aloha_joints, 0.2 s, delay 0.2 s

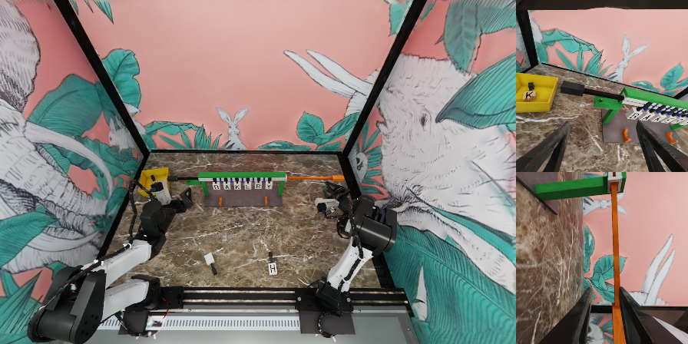R joints -28 111 36 71 -60 -89, 415 -367 140, 86 51 -5, 9 -5 99, 38. L joints -13 66 18 36 -3 -20, 354 255 179, 97 -11 -21, -3 -94 34, 90. Camera -118 -55 897, 63 -1 -78, 0 -100 1
[-0.222, 1.152, 0.308, 0.630, -0.046, -0.358, 0.99, -0.491, 1.933, 0.623, 1.243, -1.043, -1.546, 0.41]

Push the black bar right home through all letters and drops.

[0.079, 1.198, 0.368, 0.591, 0.352, -0.427, 1.00, -0.313, 1.817, 0.500, 1.321, -0.642, -1.566, 0.41]
